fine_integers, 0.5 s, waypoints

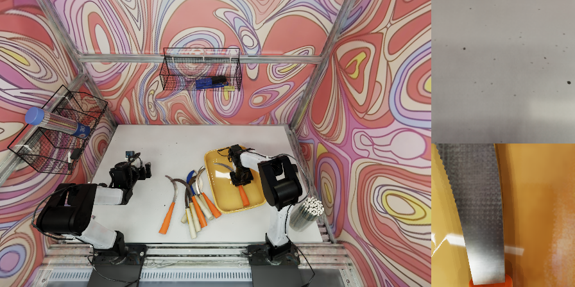R 313 -200 17, 0 -5 -100, 23 -97 5, 31. L 383 307 85, 89 4 -45, 4 -100 0, 93. Camera -139 -72 883, 64 0 -77, 0 -100 0
31299,-20010,1690,30741,3641,-60,3097,38340,30716,8500,-26523,-563,-16376,9320

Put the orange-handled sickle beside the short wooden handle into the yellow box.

31140,-19798,6945,30922,3562,-203,3309,38340,30717,8507,-26521,-564,-16380,9320
